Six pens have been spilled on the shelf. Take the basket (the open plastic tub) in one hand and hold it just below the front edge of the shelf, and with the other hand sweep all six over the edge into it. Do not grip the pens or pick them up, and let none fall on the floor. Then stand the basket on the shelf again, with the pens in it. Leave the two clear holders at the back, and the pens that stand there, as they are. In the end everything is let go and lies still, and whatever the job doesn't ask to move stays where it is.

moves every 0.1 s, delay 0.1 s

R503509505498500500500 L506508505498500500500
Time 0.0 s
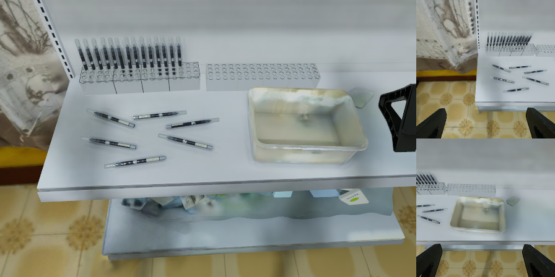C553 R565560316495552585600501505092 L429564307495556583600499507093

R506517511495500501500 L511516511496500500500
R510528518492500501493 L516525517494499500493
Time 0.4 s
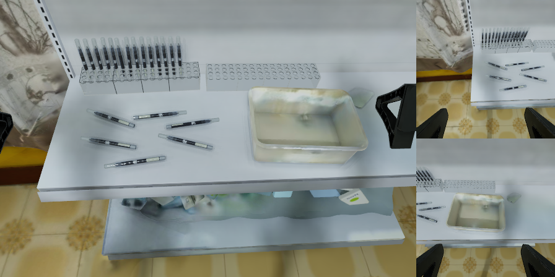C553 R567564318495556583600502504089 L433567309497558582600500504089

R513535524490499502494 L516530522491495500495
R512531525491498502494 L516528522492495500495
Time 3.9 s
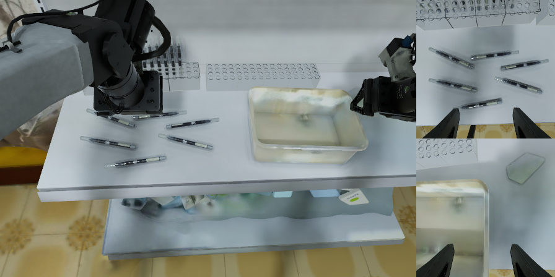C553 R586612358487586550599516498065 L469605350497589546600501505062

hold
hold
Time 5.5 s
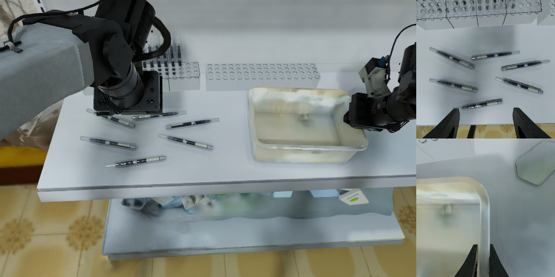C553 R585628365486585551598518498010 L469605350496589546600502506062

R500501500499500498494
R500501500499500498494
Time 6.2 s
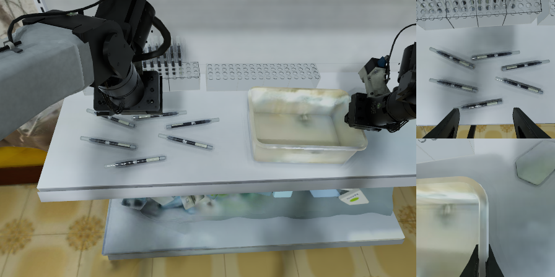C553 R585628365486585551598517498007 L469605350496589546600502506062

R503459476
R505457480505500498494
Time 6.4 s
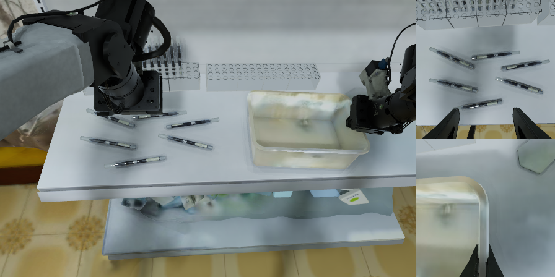C553 R584626359486588546598517497007 L469605350496589546600502506062

R505463490507500498494
R506472495506500499494
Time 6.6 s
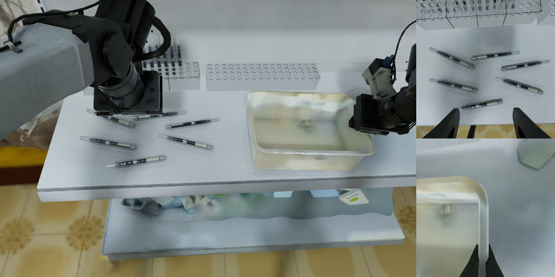C553 R583622357487588546599517497007 L469605350496589546600502506062

R505480498505500499494
R504482498504500499494
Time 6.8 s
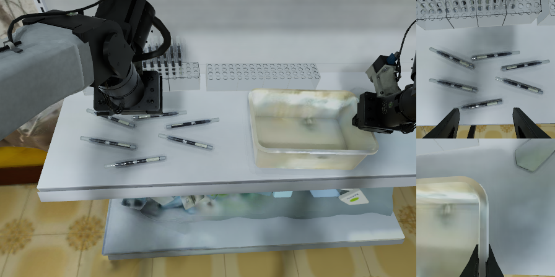C553 R584620356487587547599516497007 L469605350496589546600502506062

R504482498504500500494
R504481499504500500494
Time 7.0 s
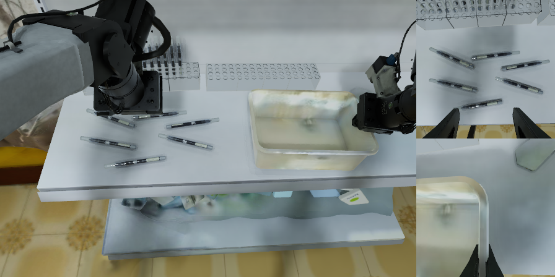C553 R584620356487587547599516497007 L469605350496589546600502506062

R504482500504500500494
R501486502504500500494
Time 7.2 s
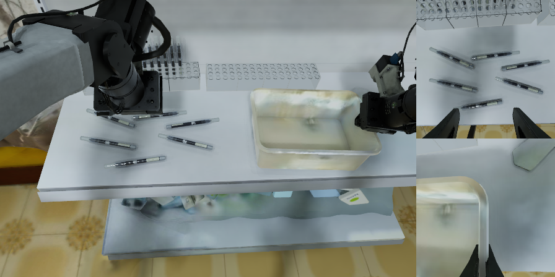C553 R585619355488587548599516497007 L469605350496589546600502506062

R499491502
R498496502
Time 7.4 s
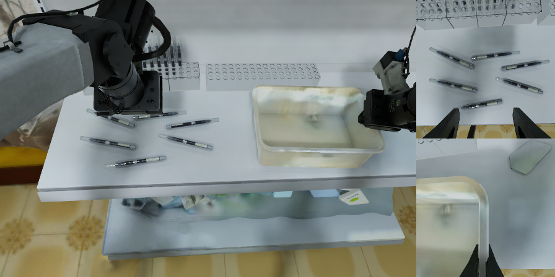C553 R585617355488586549599515497007 L469605350496589546600502506062

R499498502
R499499502
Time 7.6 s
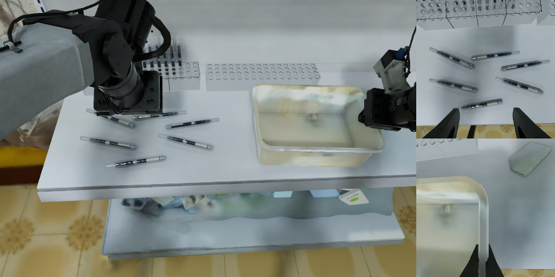C553 R585616355488586550599515497007 L469605350496589546600502506062

hold
hold
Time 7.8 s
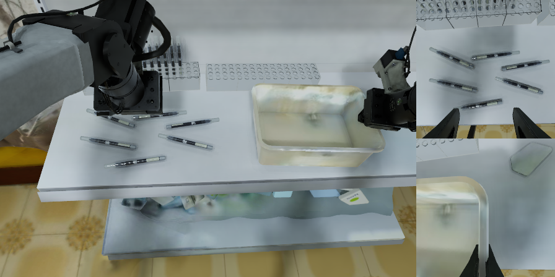C553 R585616356487586550599516498007 L469605350496589546600502506062

hold
R495500496
R489501490
R479502479500499500494
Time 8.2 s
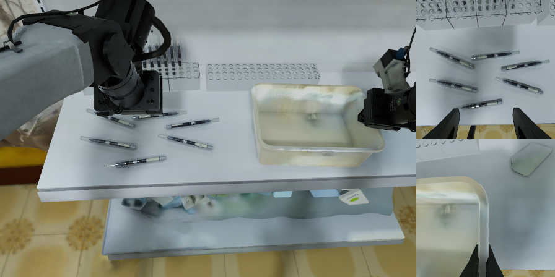C553 R585616355487586550599516498007 L469605350496589546600502506062

R472505471
R473506475
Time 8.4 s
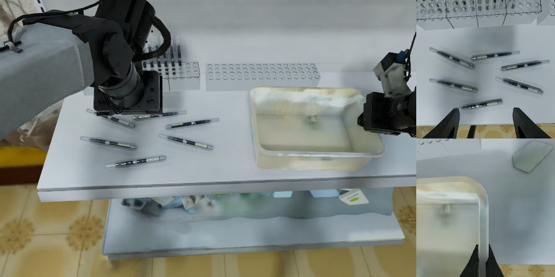C553 R583615353488585551599516498007 L469605350496589546600502506062

R472507475498499501494
R472509473
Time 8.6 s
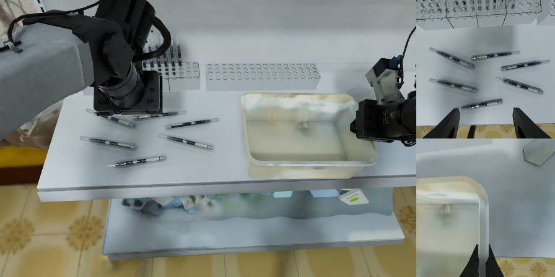C553 R577615348486585551599516500007 L469605350496589546600502506062

R475509475
R475509474
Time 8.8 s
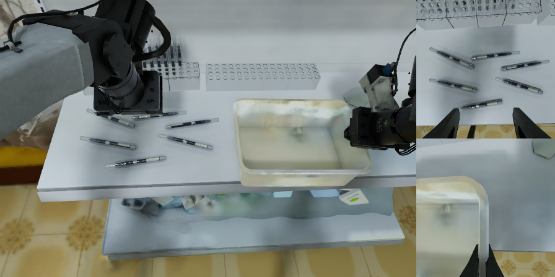C553 R573616343484585551598517501007 L469605350496589546600502506062

R475510472498501499494
R478511474497501499494
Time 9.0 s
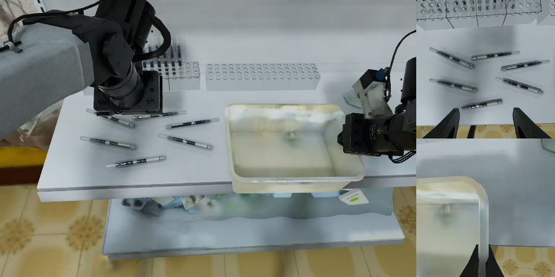C553 R568616339484584551598517502007 L469605350496589546600502506062

R477510474
R476510473498502499494
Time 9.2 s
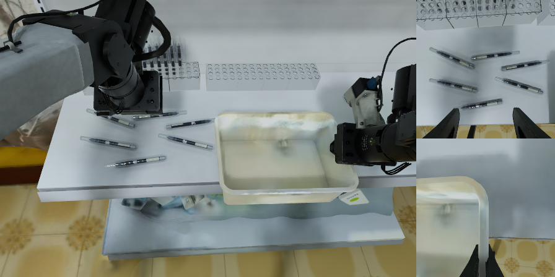C553 R564616335483584551598518504007 L469605350496589546600502506062

R479511474497502499494
R479511474497503499494
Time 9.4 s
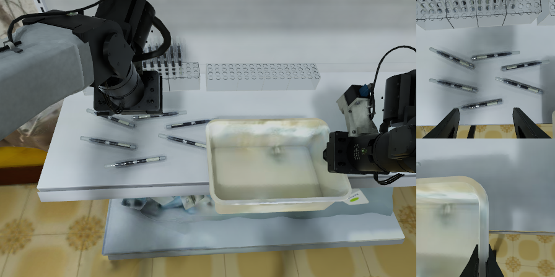C553 R559616331482584551598518505007 L469605350496589546600502506062

R477512472497503499494
R480512475497503499494
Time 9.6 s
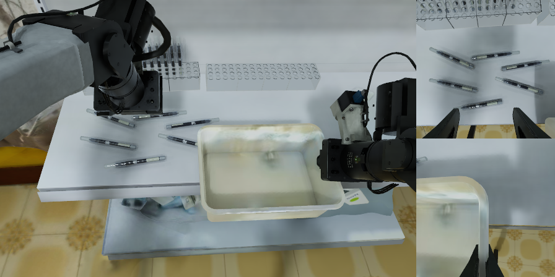C553 R555616327482584551598518506007 L469605350496589546600502506062

R480511475498503499494
R479512472497503499494
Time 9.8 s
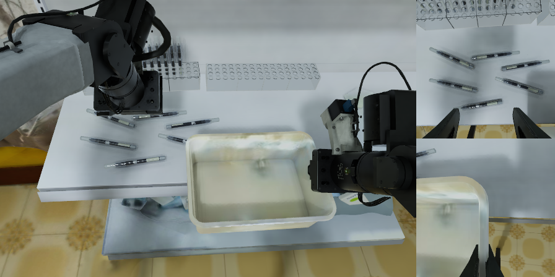C553 R551617323481584551598519507007 L469605350496589546600502506062

R482512474497503499494
R481514475497504498494
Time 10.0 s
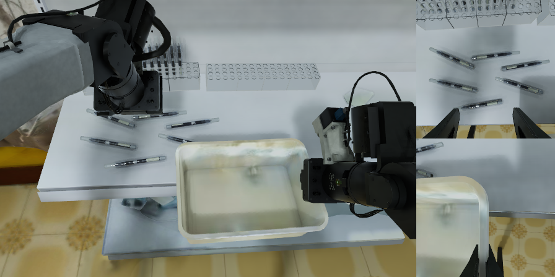C553 R546617319479583551598519508007 L469605350496589546600502506062

R479518473496505498494
R483518476496505498494
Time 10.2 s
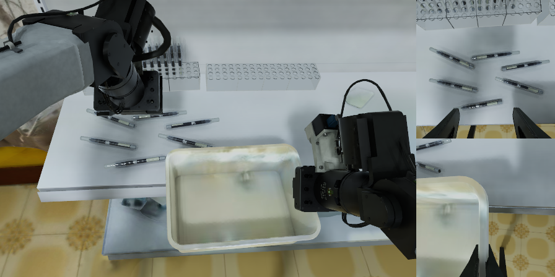C553 R542617315478583551598519510007 L469605350496589546600502506062

R483521481497506498494
R480525484497506497494
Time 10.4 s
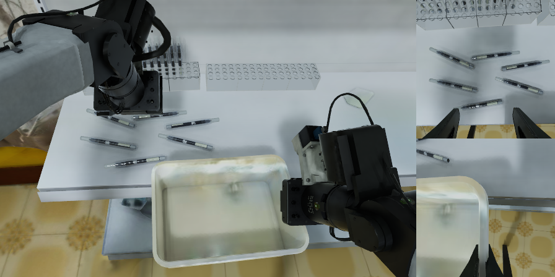C553 R537619311477583550597520511007 L469605350496589546600502506062

R484526486497506497494
R485530489497507497494
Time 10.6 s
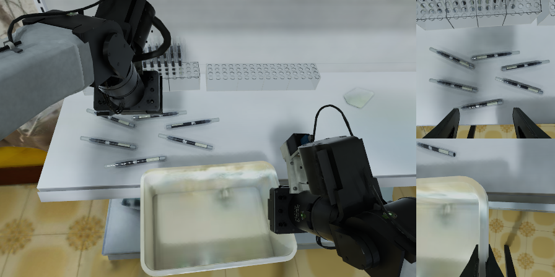C553 R532621309476583550597521512007 L469605350496589546600502506062

R484535492497508496494
R488534491496507495494
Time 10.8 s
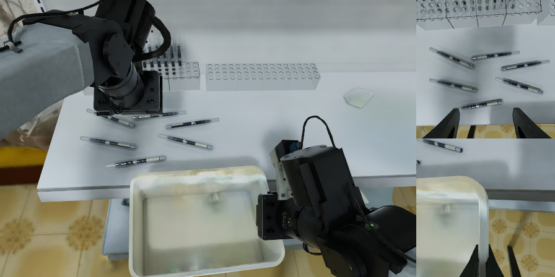C553 R529623308475582551597522512007 L469605350496589546600502506062

R488536490496507495494
R485536493498507495494
